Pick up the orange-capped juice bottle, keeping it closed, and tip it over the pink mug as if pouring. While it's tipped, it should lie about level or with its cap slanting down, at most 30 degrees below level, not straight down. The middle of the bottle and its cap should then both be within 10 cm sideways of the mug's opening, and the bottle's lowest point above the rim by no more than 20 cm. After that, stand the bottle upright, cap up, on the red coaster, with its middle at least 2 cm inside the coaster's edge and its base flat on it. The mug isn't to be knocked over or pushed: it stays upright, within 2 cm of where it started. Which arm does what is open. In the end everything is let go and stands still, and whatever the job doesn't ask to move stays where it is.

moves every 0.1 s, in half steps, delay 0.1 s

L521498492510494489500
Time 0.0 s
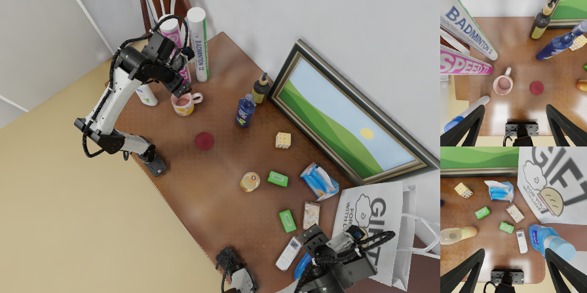C575 R583691232536588532565501424094 L470691368536588529564499423094

L542494484521490481500
L559500451525492471500
L563494430527494463500
L562496412524496458500
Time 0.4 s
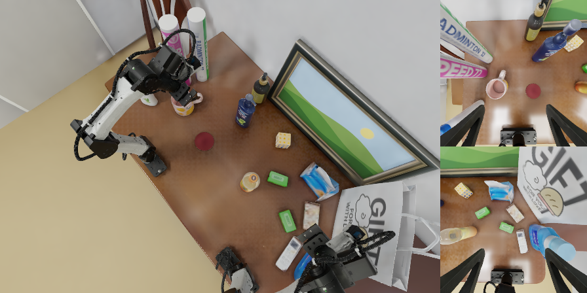C575 R583691232536588532565501424094 L476696360541585532561500421094

L565500406522498454500
L570504402519500454500
L573506403517498455500
L573504403515498454500
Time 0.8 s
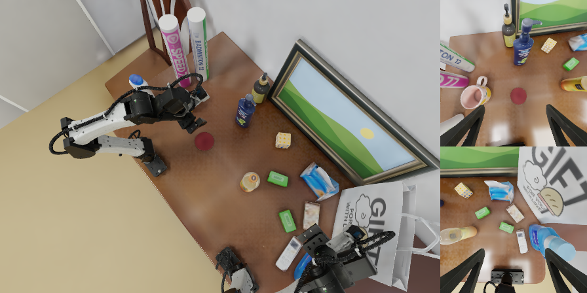C575 R583691232536588532565501424094 L486702338557575533551499414094

L573504400512498453500
L569504396511498452500
L568500392510498450500
L571502388508498451500
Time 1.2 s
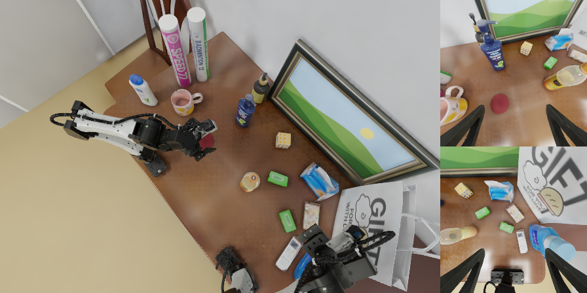C575 R583691232536588532565501424094 L496709316571564529539499408094

L574506386507498454500
L573510389507498456500
L574514390506500459500
L569516405504500463500
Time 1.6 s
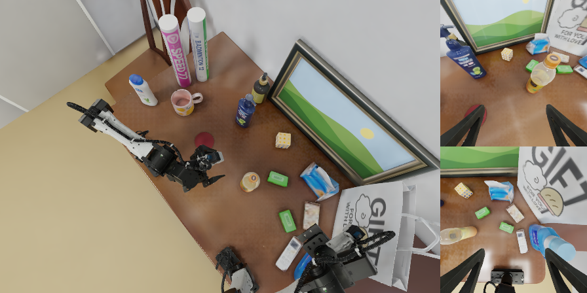C575 R583691232536588532565501424094 L505717294582551526530501405094

L566518419501498467500
L554512442501498474500
L543510456501498478500
L528504476501498486500
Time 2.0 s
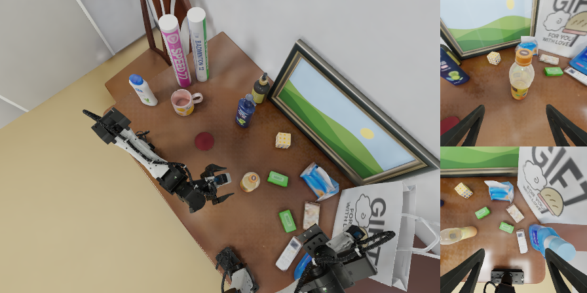C575 R583691232536588532565501424094 L514725280587543525527501404094

L517504485504498491500
L510498497504498495500
L504496500505496497500
L504494502505496497500
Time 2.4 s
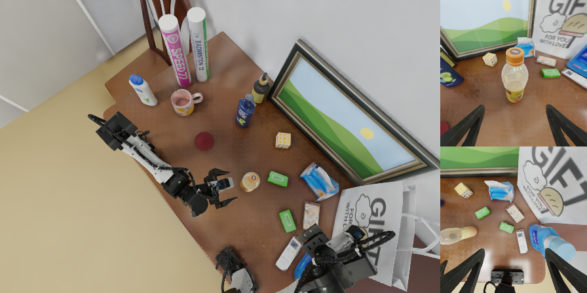C575 R583691232536588532565501424094 L516727278588541524526500404094

L504494502504496495500
L504492502504498495500
L504492502504498495500
L501494502
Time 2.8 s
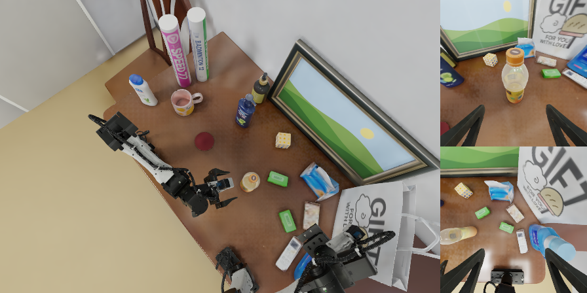C575 R583691232536588532565501424094 L517726278588540525527500404094

hold
hold
hold
hold
